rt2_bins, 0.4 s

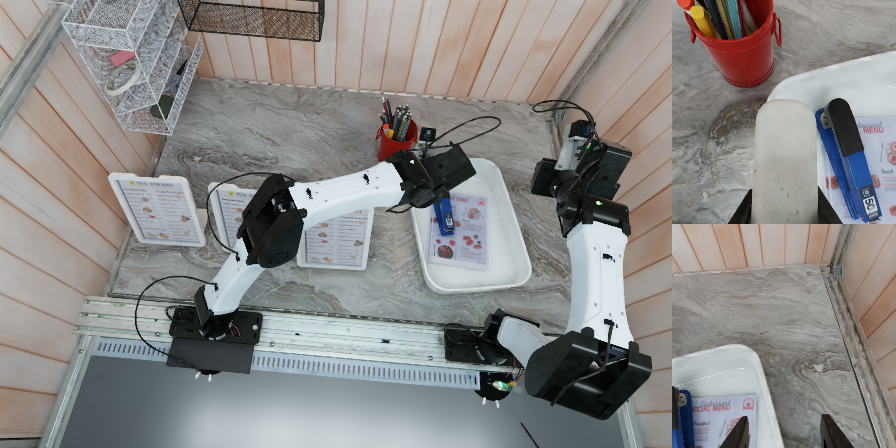R 326 -375 246, 80 -11 -59, -14 -99 1, 42. L 327 -117 166, 65 -11 -75, -12 -99 4, 30. Camera -188 38 921, 46 2 -89, 8 -100 2

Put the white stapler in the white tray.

0 128 128 128 128 128 128 143 109 99 115 127 126 117 255
